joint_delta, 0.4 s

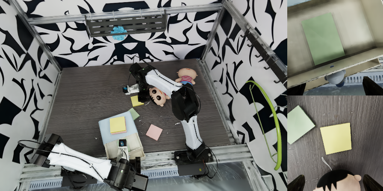R joints 35 119 104 -66 1 -57, 367 -56 111, 16 9 -98, 99 2 16, 87. L joints -111 92 72 -79 -26 -110, -18 47 134, 47 -4 -88, -5 -100 2, 87. Camera -170 -38 909, 55 -3 -83, -8 -100 -2

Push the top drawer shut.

R531715774357497464501 L593434446535473619501
